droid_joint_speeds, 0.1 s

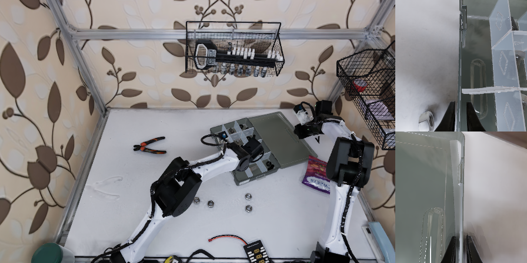R joints -13 141 115 -33 -15 -31, 584 -390 18, 53 16 -84, 37 -93 6, 12. L joints -51 137 112 -48 -35 -69, 412 -40 47, 60 16 -78, 38 -92 10, 13. Camera -121 64 881, 63 2 -78, 1 -100 -1

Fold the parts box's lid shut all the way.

[0.00, 0.01, 0.03, -0.03, 0.01, 0.04, 1.00, 0.00, 0.00, 0.00, 0.03, 0.01, -0.01, 1.00]
